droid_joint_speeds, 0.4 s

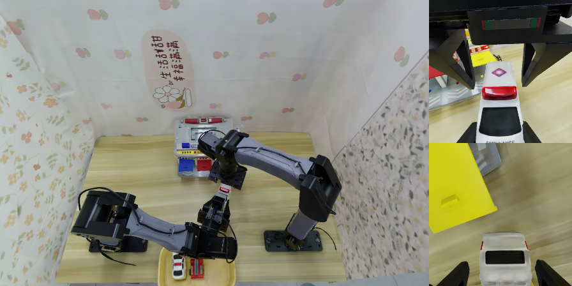R joints 53 95 79 -74 1 73, 176 -72 120, 0 0 -100, -34 -94 0, 69. L joints -98 100 49 -3 -71 -52, 113 -51 109, 91 -33 -26, -35 -94 -4, 43. Camera -163 -25 898, 55 -1 -84, -1 -100 0

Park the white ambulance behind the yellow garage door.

[-0.13, -0.44, -0.06, -0.36, 0.00, -0.61, 0.24, 0.08, 0.30, 0.03, 0.18, 0.12, -0.04, 1.00]
